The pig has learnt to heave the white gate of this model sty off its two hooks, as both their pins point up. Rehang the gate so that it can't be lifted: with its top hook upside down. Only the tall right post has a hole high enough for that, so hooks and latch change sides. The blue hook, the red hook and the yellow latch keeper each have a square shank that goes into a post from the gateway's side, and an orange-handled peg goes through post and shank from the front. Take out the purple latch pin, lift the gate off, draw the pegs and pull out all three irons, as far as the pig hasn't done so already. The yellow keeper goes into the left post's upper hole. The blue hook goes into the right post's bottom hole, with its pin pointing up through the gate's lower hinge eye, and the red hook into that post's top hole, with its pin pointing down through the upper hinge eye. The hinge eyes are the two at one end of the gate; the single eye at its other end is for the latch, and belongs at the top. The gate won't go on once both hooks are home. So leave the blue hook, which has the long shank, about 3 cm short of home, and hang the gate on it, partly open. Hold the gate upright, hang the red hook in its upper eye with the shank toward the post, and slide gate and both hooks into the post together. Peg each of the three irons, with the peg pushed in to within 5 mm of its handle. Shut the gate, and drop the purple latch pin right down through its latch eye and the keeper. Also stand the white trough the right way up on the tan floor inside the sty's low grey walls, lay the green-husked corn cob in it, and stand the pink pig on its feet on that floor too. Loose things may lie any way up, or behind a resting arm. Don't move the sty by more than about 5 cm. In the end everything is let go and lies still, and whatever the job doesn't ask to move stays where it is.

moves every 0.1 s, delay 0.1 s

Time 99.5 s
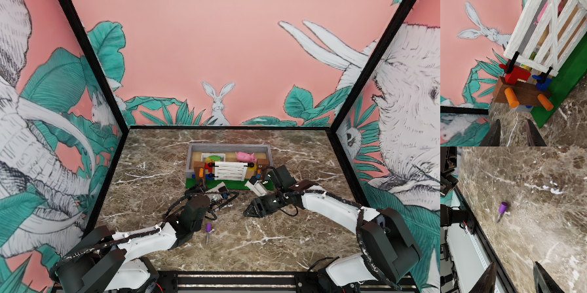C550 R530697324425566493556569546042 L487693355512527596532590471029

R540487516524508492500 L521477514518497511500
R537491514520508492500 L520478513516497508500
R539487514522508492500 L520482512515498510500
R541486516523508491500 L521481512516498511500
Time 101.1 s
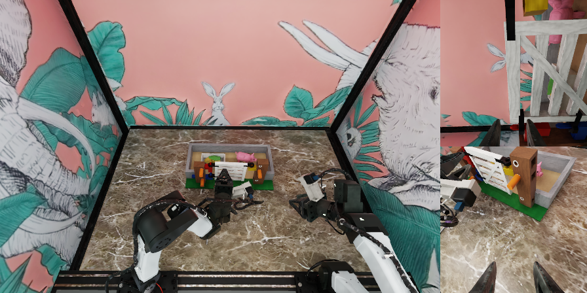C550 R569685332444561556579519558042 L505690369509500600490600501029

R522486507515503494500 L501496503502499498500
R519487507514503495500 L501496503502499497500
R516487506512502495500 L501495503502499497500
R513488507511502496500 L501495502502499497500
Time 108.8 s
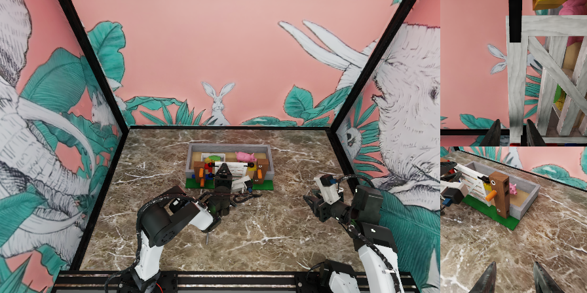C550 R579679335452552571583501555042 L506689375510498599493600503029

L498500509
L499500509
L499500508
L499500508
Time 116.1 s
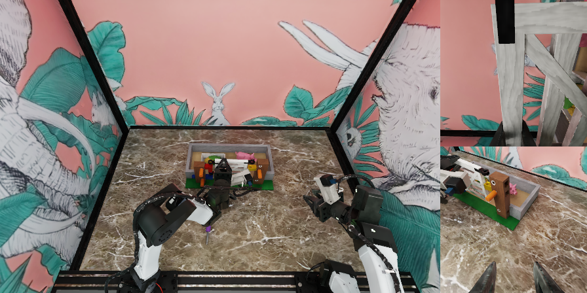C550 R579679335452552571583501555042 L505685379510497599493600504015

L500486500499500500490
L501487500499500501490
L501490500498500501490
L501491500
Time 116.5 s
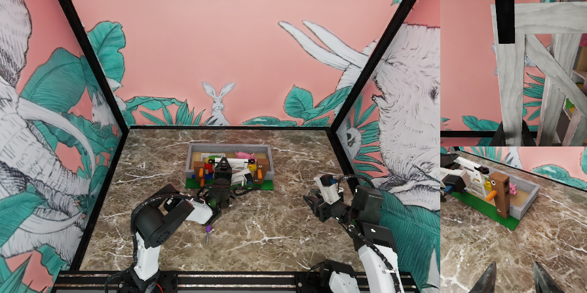C550 R579679335452552571583501555042 L505683380510498599492600503015

L500492500
L500491500
L500489500
L500489500
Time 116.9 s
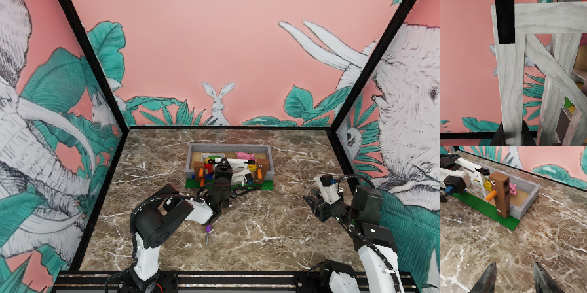C550 R579679335452552571583501555042 L506684380510499599491600502015

L500488500
L500488499
L500488499
L500488499
L499488499
L499488499
L500490500
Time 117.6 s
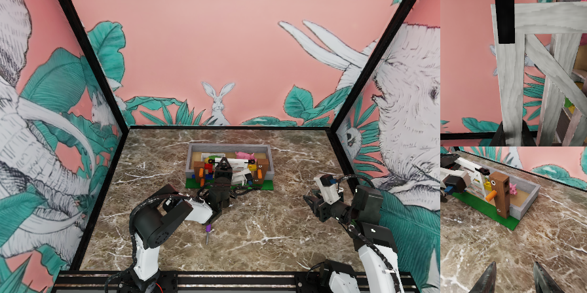C550 R579679335452552571583501555042 L505683380510499599491600502015

L500493500
L500495500
L500496500
L500495500
L500495500
L500495500
L500495500
L500495500
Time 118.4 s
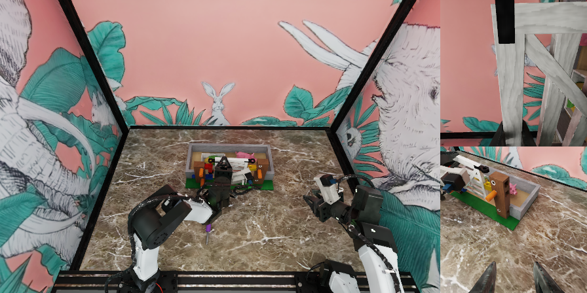C550 R579679335452552571583501555042 L505683380510499599491600502015

L500495500
L500495500
L500497500
hold
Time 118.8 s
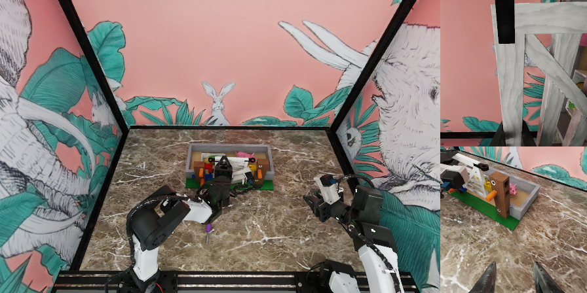C550 R579679335452552571583501555042 L506681380510499599492600502015

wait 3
L500500497500498500490
L501500494500496500490
L500500494500497500490
L500500493500496500490
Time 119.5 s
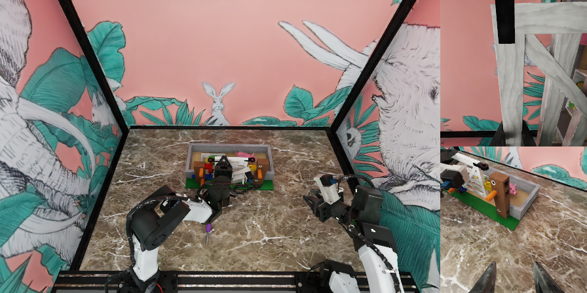C550 R579679335452552571583501555042 L505681379509499600492600502015

L500501491500495500490
L500501490500494500490
L500501489500494500490
L498501490500494500490
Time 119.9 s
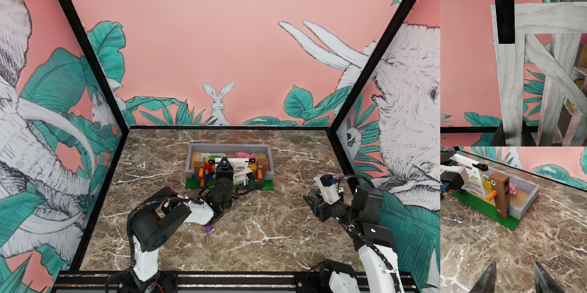C550 R579679335452552571583501555042 L506681377505499600492600501015

L497501491500494500490
L497501494500495500490
L497501495500496500490
L498501497
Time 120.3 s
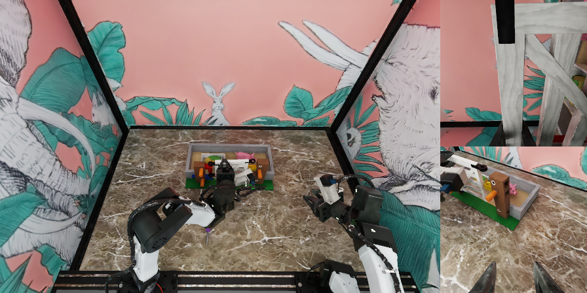C550 R579679335452552571583501555042 L505681376501499600492600501015

L499501497
L500501497
L501501497
L501501497
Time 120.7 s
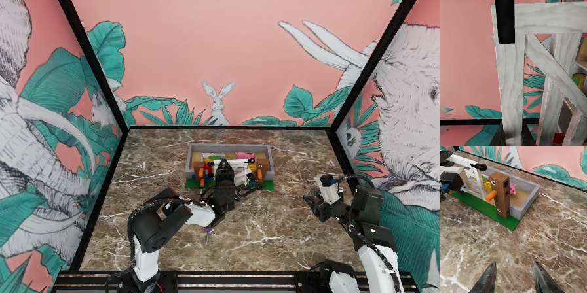C550 R579679335452552571583501555042 L504681376500499600492600501015

L501501497
L501501497
L502501497
L501501497
L501501498
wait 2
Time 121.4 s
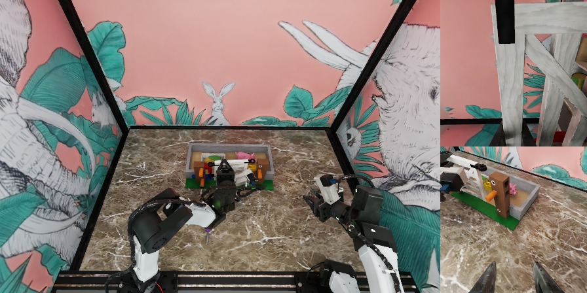C550 R579679335452552571583501555042 L505681375499499600492600501015

L500501496
L500501492
L498501484500501501490
L494501477
L481503470500503501490
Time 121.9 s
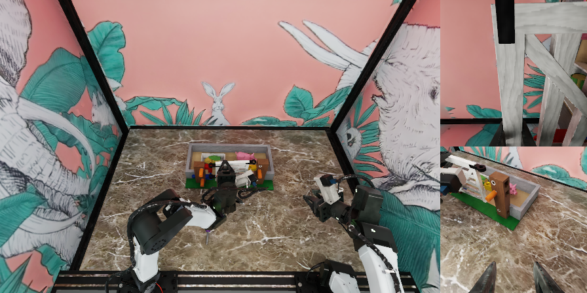C550 R579679335452552571583501555042 L505680372501499600492600501015

L472504467500505501490
L474504475500504501490
L474502478500506500490
L474503478501508500490
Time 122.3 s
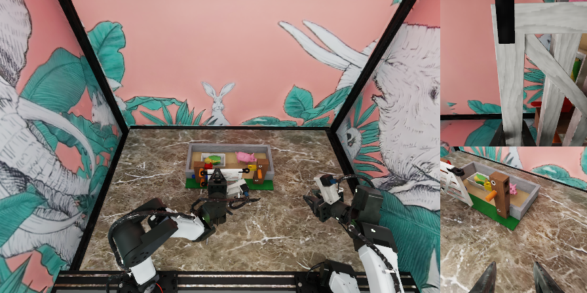C550 R579679335452552571583501555042 L497679363503498600492600502015

L467507474500510501490
L464507477500511501490
L463506481500512501490
L472506486500512501490
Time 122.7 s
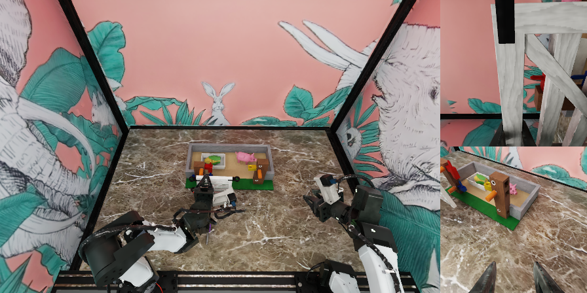C550 R579679335452552571583501555042 L484679355511497599494600503015

L476510494499514502490
L479515502498516504490
L477520510497517505490
L481520513496519505490
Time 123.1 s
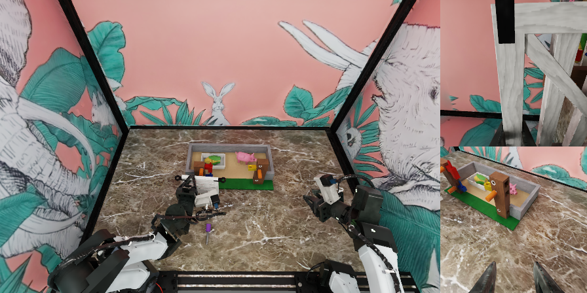C550 R579679335452552571583501555042 L472677357517494598496600507015

L486518514496522505490
L488517514496524504490
L489516514496525503490
L490515517497526502490
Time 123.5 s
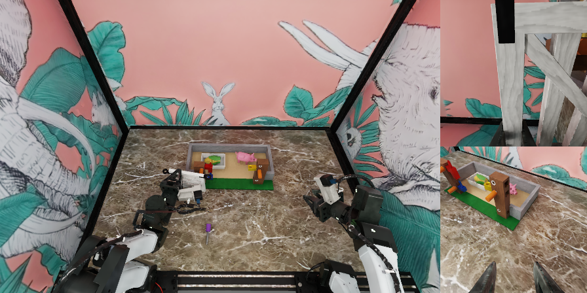C550 R579679335452552571583501555042 L460681364528498596493600504015

L489505519500526501490
L488499520502527500490
L495496512503523500490
L494499511502523500490
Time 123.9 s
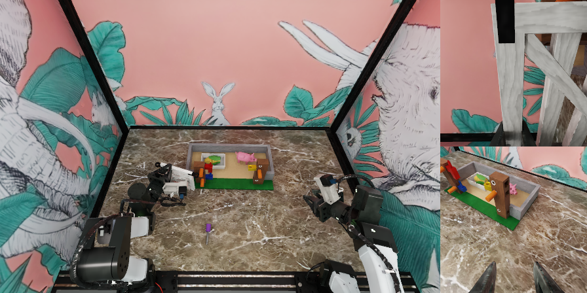C550 R579679335452552571583501555042 L451681373542498591494600504015

L489503512501522500490
L483507515499520500490
L479511514499519499490
L484514509498519499490
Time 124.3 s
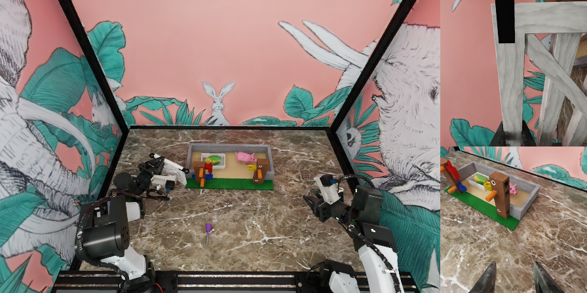C550 R579679335452552571583501555042 L444679379556496583495599509015

L486518507496517499490
L490518504496514499490
L494520501496511499490
L496526500495509498490
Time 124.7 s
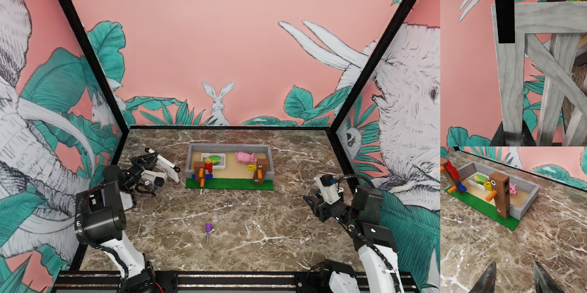C550 R579679335452552571583501555042 L439680383566495575495599512015

L495528499494507498490
L495526499494505498490
L494522499495504498490
L496520499495503498490
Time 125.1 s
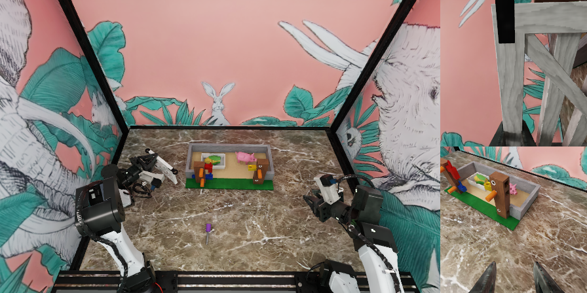C550 R579679335452552571583501555042 L438683384569495572495599511015

L497522499495502498490
L498524498495502498490
L498525498495501498490
L497523498494501497490
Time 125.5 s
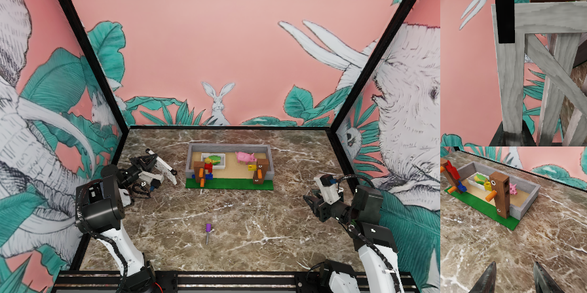C550 R579679335452552571583501555042 L438685384570495571495599512015

L497520498494501497490
L497518498494501497490
L497518498494500498490
L497519498494500498490
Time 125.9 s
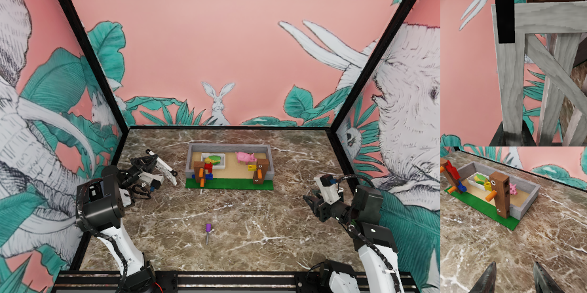C550 R579679335452552571583501555042 L438685384571495571495599512015

L497519498494500498490
L497519498494500498490
L497519498494500498490
L497519498494500497490
L498517498494500498490
L499513498496500498490
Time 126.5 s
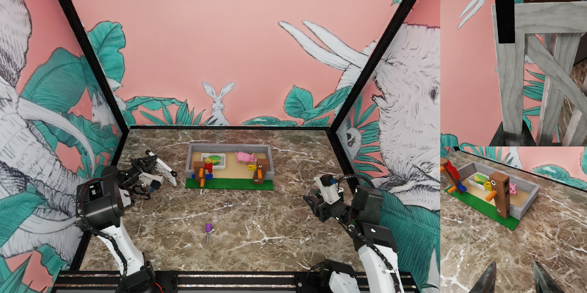C550 R579679335452552571583501555042 L437688384570496571496599509015

L500508498497501499490
L500508498497501499490
L500508498497501499490
L500508498497500499490
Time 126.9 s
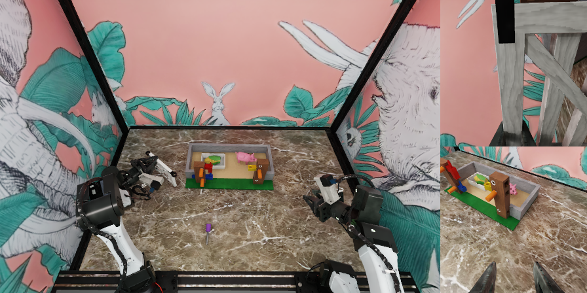C550 R579679335452552571583501555042 L437688384571496571496599509015

L500508498497500499490
L500508498497500499490
L500508498497500499490
L500508498497500499490
L500508498497500499490
L501507498497500498490
L501507498497500498490
L501505498
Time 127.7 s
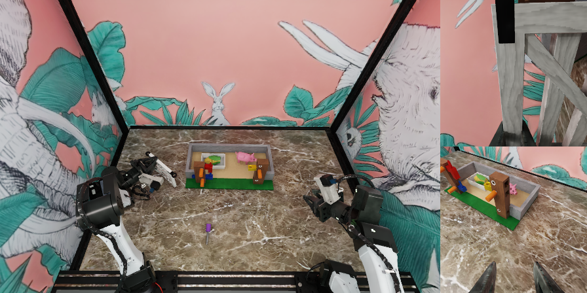C550 R579679335452552571583501555042 L437689384570497571497600508015

L501503499
L501502499
L501502499
L502505498
L502508497
L502507497
L502506498499500499490
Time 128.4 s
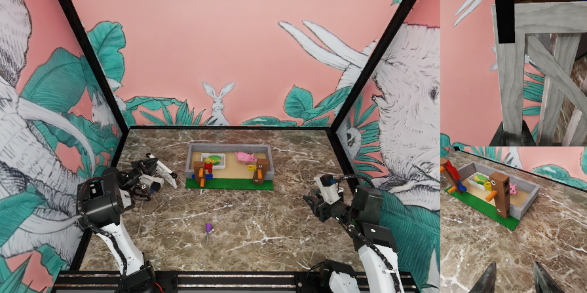C550 R579679335452552571583501555042 L437692383570498571498600506015

L502504498
L501504499
L501505499500500500490
L501503500
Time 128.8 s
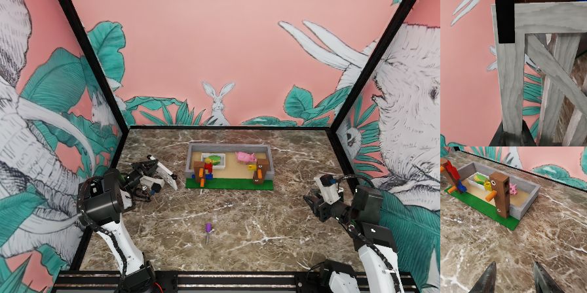C550 R579679335452552571583501555042 L437694383570498571498600504015

L501502501
L501502501
L500502502
L500501503503500502490
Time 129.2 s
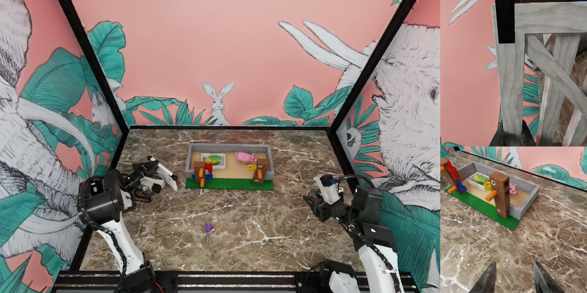C550 R579679335452552571583501555042 L437695383570499571499600503015

L500500504503500502490
L500500504503500502490
L500500504
L499500504
